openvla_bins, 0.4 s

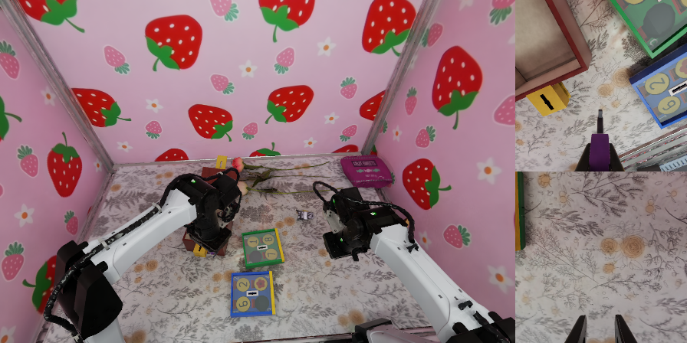R 220 221 713, -6 49 87, 97 -18 17, 25. L -124 212 698, 0 69 73, 83 40 -38, 12. Camera 810, 0 -68 -73

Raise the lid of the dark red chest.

128 128 128 128 128 128 67 96 125 155 127 86 83 0
